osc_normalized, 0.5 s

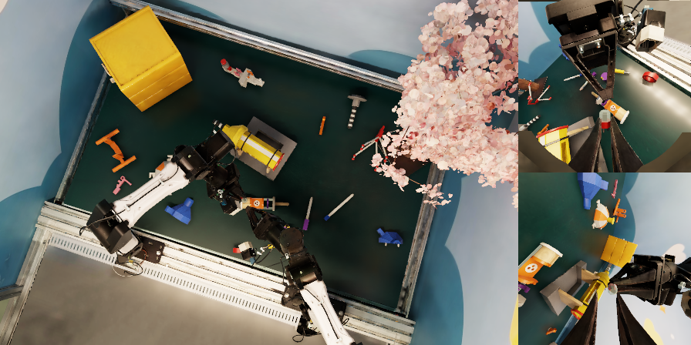R 215 -33 172, 41 84 -36, -9 43 90, 25. L 247 10 177, -26 -72 -64, -74 57 -34, 14. Camera 173 -67 1404, 12 4 -99, 30 -95 0

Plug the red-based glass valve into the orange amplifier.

[0.039, 0.081, -0.031, 0.005, -0.002, 0.002, 0.46, 0.000, 0.000, 0.000, 0.000, 0.000, 0.000, 1.00]
